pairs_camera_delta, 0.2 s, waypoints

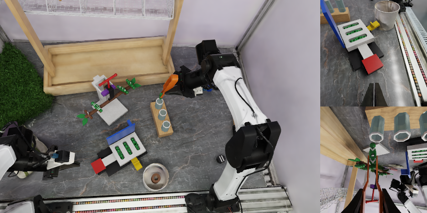R 30 -66 777, -78 23 58, 4 95 -32, 28. L -291 199 729, 77 23 60, 6 90 -42, 0. Camera 865, 11 -43 -90

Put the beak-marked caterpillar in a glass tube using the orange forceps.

R: position x=-2 y=+3 z=+2 rotation rx=-1.6 ry=-0.8 rz=+0.6 grip=-5 | L: position x=+0 y=+0 z=+0
